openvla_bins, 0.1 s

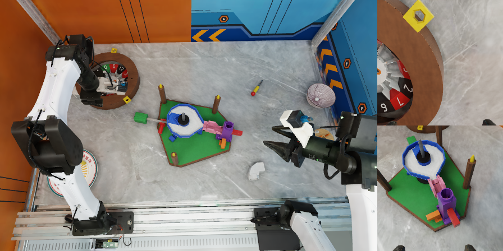R 231 30 611, -69 -23 68, 58 -74 34, 46. L -318 -108 806, -3 29 96, 1 96 -29, 66. Camera 837, 0 -36 -93

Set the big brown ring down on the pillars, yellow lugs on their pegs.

129 128 127 130 127 129 127 127 128 138 126 125 132 182
